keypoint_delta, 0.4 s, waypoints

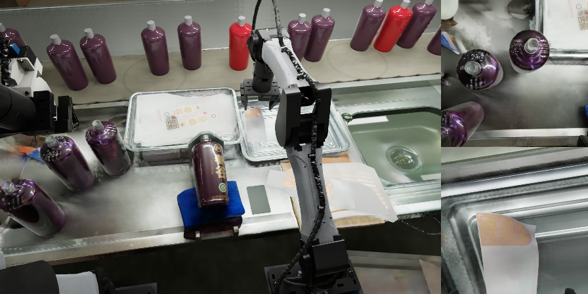R 123 642 640, 0 100 5, 100 0 1, 75. L -317 397 345, -5 88 48, 99 -1 12, 93. Camera 711, 1 80 60, 100 -1 0

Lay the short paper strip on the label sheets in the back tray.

R498528505504499508495499512 L500500500
